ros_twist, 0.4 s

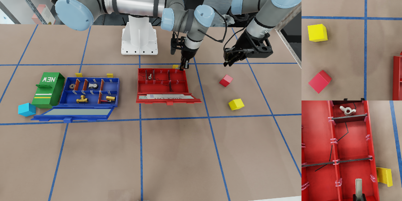R 324 246 109, 0 0 -100, -99 13 0, 10. L 386 448 218, 0 0 -100, -1 -100 0, 24. Camera 803 7 704, -41 7 -91, 5 100 5

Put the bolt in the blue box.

right_twist: {linear: {x: 0.001, y: -0.003, z: 0.000}, angular: {x: 0.00, y: 0.00, z: 0.00}}
right_gripper: {position: 0.000}
left_twist: {linear: {x: 0.000, y: 0.000, z: 0.000}, angular: {x: 0.00, y: 0.00, z: 0.00}}
left_gripper: {position: 0.024}
